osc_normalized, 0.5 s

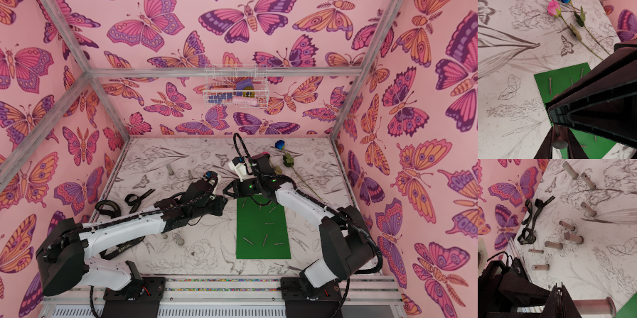R 292 -8 179, 15 83 -54, 48 -54 -69, 5. L 265 -3 158, 54 -55 -64, -36 -84 41, 13. Camera -126 -62 882, 63 1 -78, 0 -100 -1

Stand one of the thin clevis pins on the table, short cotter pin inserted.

[-0.048, -0.004, -0.030, 0.001, -0.033, 0.021, 1.00, 0.003, 0.003, 0.002, 0.019, -0.008, -0.012, 1.00]
